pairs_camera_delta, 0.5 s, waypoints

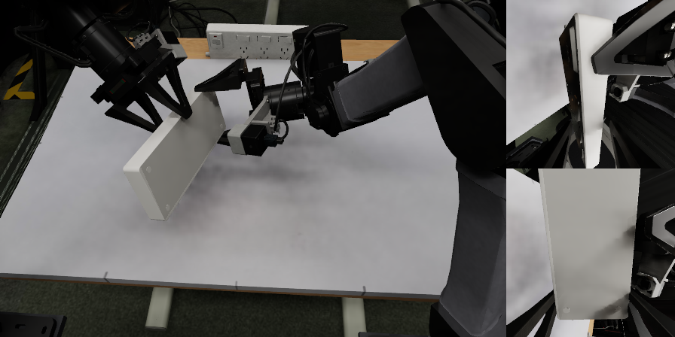R -65 -85 591, -98 14 17, -21 -78 -58, 88. L -112 -69 513, 63 69 35, 71 -34 -61, 53. Camera 552, -4 -57 -82

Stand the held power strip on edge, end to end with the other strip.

R: position x=+0 y=+0 z=+0 rotation rx=+0.3 ry=+0.2 rz=-0.1 grip=-41 | L: position x=+0 y=+2 z=-1 rotation rx=-0.4 ry=+0.0 rz=+0.6 grip=-53
